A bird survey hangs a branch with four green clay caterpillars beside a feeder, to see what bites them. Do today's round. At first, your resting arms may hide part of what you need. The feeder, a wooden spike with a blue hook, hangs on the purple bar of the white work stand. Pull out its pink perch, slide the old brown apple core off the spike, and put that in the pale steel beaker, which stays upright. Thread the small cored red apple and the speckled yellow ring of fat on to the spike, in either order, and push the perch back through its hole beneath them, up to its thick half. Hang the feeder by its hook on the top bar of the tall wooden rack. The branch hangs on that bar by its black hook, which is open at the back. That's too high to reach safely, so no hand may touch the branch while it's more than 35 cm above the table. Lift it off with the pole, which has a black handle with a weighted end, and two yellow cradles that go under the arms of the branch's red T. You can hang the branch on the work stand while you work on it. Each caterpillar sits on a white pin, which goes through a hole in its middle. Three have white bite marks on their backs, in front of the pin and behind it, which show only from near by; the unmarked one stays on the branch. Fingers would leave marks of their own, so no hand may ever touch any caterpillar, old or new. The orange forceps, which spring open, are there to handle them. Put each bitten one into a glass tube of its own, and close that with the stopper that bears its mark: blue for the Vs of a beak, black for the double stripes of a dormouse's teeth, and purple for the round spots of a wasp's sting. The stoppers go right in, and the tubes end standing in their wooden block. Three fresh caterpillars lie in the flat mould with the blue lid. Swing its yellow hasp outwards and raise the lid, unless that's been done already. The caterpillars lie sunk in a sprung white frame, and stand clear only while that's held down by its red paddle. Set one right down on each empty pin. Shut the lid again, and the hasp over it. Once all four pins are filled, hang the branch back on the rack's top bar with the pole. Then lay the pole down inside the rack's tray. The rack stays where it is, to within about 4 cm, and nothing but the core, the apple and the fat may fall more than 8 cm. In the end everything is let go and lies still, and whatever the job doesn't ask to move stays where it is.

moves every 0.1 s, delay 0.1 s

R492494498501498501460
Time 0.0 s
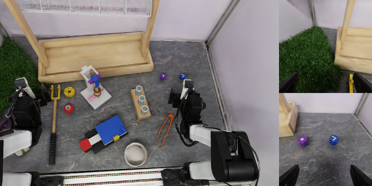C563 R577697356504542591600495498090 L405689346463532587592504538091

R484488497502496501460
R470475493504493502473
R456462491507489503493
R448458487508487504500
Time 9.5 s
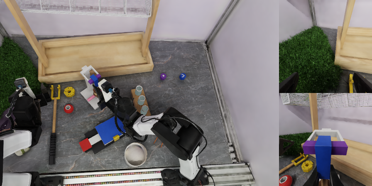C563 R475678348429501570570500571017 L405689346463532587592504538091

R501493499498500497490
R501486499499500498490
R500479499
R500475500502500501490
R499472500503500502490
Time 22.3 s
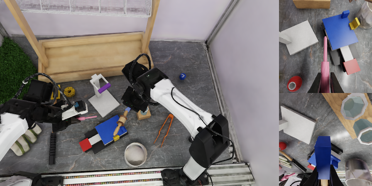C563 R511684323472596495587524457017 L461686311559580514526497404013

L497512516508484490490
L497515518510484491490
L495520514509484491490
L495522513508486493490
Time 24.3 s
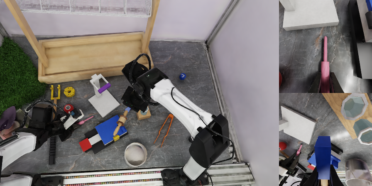C563 R511684323472596495587524457017 L457713314559572536554498416012

L500499500503500499490
L500499500503500499490
hold
hold
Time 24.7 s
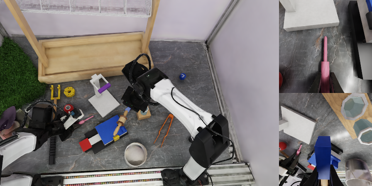C563 R511684323472596495587524457017 L457713315559572537554499416012

hold
hold
hold
hold
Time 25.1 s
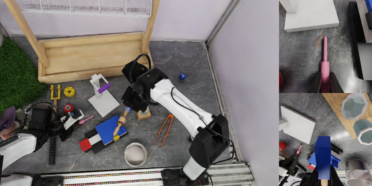C563 R511684323472596495587524457017 L457713315560571538554500416012

hold
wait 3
L500499500500500500519
L501499500500500500519
L501499501500500500515
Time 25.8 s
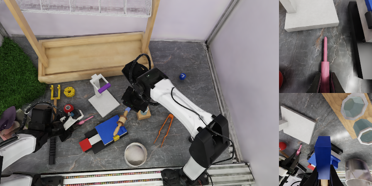C563 R511684323472596495587524457017 L457713314560571538554500416030

L501499501
hold
hold
L499490501
L498481500
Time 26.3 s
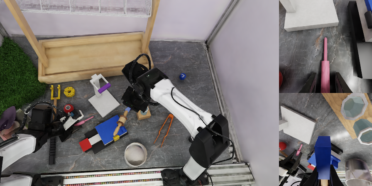C563 R511684323472596495587524457017 L457713314559571538554500416030

L498468499
L498460500501499499500
L506457492502496496500
L514458482503494494500
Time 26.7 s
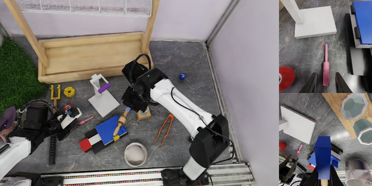C563 R511684323472596495587524457017 L456703314559569542555503417030

L524459473505490491500
L529463468505485488500
L529469468505480486526
L526471474505476485526
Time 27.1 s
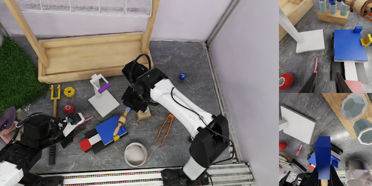C563 R511684323472596495587524457017 L467687305564557551558508419036

L521476482505473486514
L516478491506470486500
L506481503507471487500
L507478504510470485500
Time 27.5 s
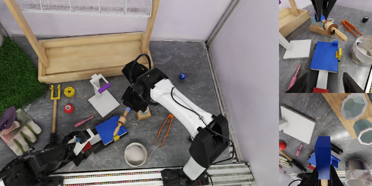C563 R511684323472596495587524457017 L480681290565547560566505425055

L511476502512469484500
L512478499510475485500
L512477498511474483500
L511473500512473480500
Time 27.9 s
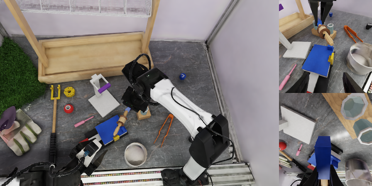C563 R511684323472596495587524457017 L485681287554539574578509438055

L514471495511478479500
L516475501510480480500
L514476507509482480500
L516478507508484481500
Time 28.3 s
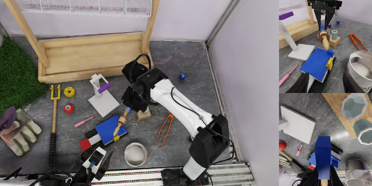C563 R511684323472596495587524457017 L490681284547528584585510449055

L513480504505489484500
L510480505503492486500
L507483508502494488500
L506489509502496492500
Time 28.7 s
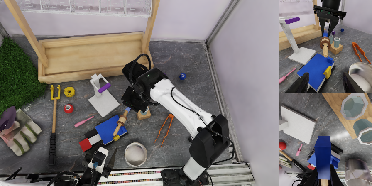C563 R511684323472596495587524457017 L494679285542518589590502457055

L506493510502497495500
L505495510501497496500
L506497508501499497500
L506498505
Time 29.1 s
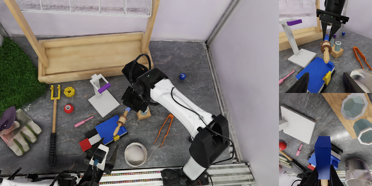C563 R511684323472596495587524457017 L494678288540516590591501460055

L506497503
L504497502
L503497501
L502498501
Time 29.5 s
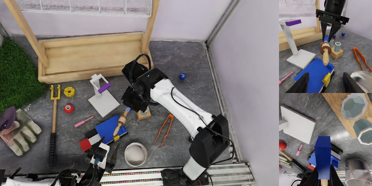C563 R511684323472596495587524457017 L495678289540516590591500459055

L502498501
L502498501
L501499501
hold
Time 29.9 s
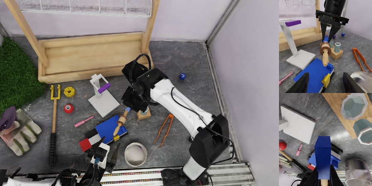C563 R511684323472596495587524457017 L495678289540515590591499459055

hold
hold
hold
hold
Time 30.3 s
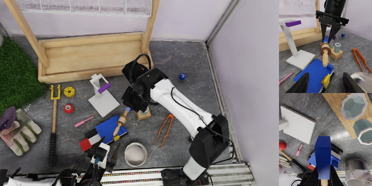C563 R511684323472596495587524457017 L495678289540515590591499459055

L504501508
L508502515
L512503524
L516502527
L520500527500504497500
